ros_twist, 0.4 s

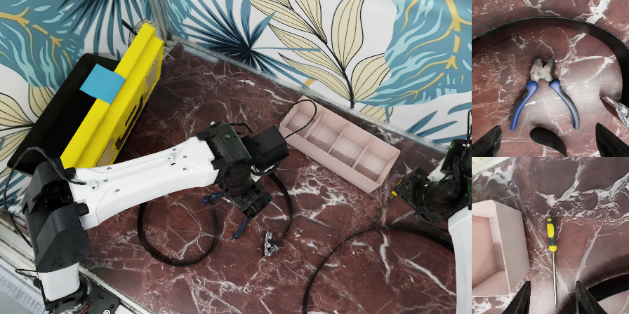R 539 -255 90, 37 5 -93, -27 -95 -16, 43. L 357 77 91, 10 -6 -99, -32 -95 3, 92. Camera 166 -20 748, 36 21 -91, 48 -88 -1

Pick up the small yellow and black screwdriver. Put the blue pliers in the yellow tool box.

right_twist: {linear: {x: -0.002, y: 0.000, z: -0.001}, angular: {x: 0.00, y: -0.01, z: 0.00}}
right_gripper: {position: 0.042}
left_twist: {linear: {x: 0.000, y: -0.001, z: -0.001}, angular: {x: 0.00, y: 0.00, z: -0.01}}
left_gripper: {position: 0.093}
